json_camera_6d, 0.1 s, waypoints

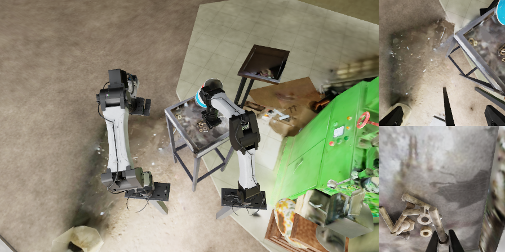R 112 3 1077, 1 56 83, 46 73 -50, 13. L -218 -74 832, 5 4 100, 100 8 -5, 95. Camera 988, 1 -50 -87
{"right": {"position": [0.112, 0.003, 1.077], "rotation": [0.888, -0.387, 0.248, 0.459, 0.734, -0.500], "gripper": 0.013}, "left": {"position": [-0.218, -0.074, 0.832], "rotation": [0.078, -0.996, 0.033, 0.996, 0.076, -0.050], "gripper": 0.095}}

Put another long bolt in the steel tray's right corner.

{"right": {"position": [0.179, -0.010, 1.092], "rotation": [0.965, -0.221, 0.144, 0.264, 0.831, -0.490], "gripper": 0.009}, "left": {"position": [-0.218, -0.074, 0.832], "rotation": [0.078, -0.996, 0.033, 0.996, 0.076, -0.050], "gripper": 0.095}}
